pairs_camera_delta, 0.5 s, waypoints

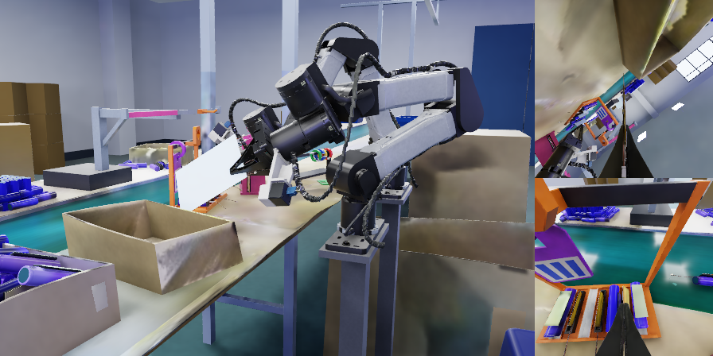R -136 -2 1136, -88 40 25, 21 -16 97, 2. L -55 -15 813, -85 43 31, -51 -50 -70, 1. Camera 258, 0 -98 -18

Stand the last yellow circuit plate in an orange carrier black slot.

R: position x=-1 y=+1 z=-2 rotation rx=-1.8 ry=-0.7 rz=-0.8 grip=-2 | L: position x=+0 y=+0 z=+0 rotation rx=-0.4 ry=+0.2 rz=+0.1 grip=-1
